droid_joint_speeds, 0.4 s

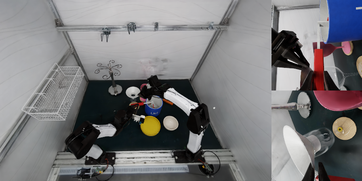R joints 32 109 98 -36 -23 68, 395 28 202, 30 66 -68, -31 -61 -73, 10. L joints -39 85 24 54 0 95, 317 48 165, 77 -63 -11, -3 13 -99, 18. Camera -131 64 888, 64 -1 -77, -2 -100 0

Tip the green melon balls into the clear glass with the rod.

[-0.38, -0.04, -0.15, 0.03, -0.24, -1.01, 0.84, 0.00, 0.00, 0.00, 0.00, 0.00, 0.00, 1.00]
